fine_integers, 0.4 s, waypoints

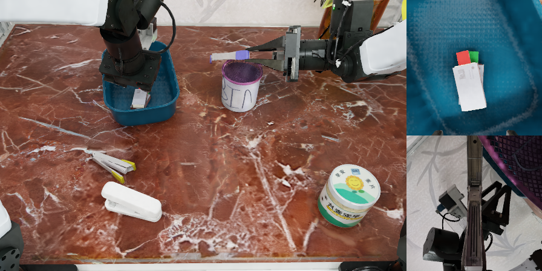R 391 -87 162, 17 98 -13, -66 1 -75, 17. L 385 144 90, 37 0 -93, -24 -97 -9, 47. Camera -164 24 571, 65 -2 -76, -1 -100 2
39102,-8740,16190,-15576,7341,3971,1710,38521,14387,8993,-30145,3985,-5777,4681

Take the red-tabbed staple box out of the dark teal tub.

39649,-8553,15992,-16938,1710,-1122,0,38585,14787,7654,-31179,608,-3613,4724
